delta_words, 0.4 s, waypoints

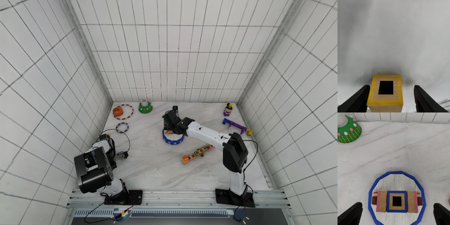R 39 725 527, -4 70 71, 100 1 5, 91. L -371 875 296, -22 97 -14, 49 -1 -87, 55. Camera 893, 0 76 65, 100 0 0

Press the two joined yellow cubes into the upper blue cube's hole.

R right 0 open 1 L left 3 away 4 tipaway 1 tipleft 1 open 1
